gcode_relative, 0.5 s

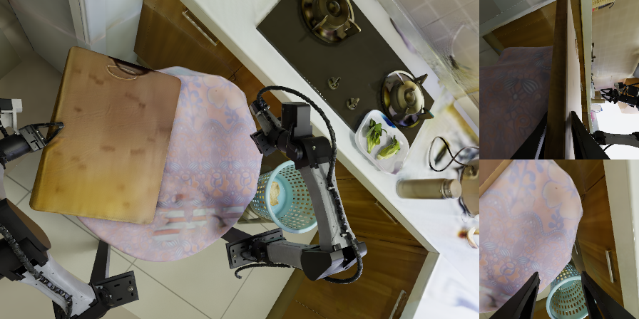R 378 -262 165, 30 -2 -95, 39 -91 14, 57. L 484 268 13, 39 -89 -25, -8 -30 95, 29. Camera 324 150 969, -2 -38 -92, -17 -91 38

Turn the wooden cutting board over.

T1 G91 G1 X-14.4 Y-45.5 Z14.0 A0.6 B-3.2 C-11.8 S56.2
T2 G91 G1 X2.8 Y1.8 Z43.7 A0.9 B-0.1 C-0.7 S0.0
